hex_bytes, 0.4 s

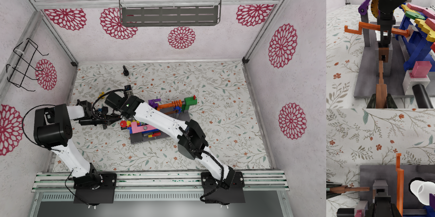R -160 760 368, -9 87 49, 98 0 19, 14. L -249 842 356, 94 27 19, 19 0 -98, 11. Camera 905, -1 90 44, 100 2 0

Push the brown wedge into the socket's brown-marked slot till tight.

7FC800808800800800FFF800800800800800800FFF
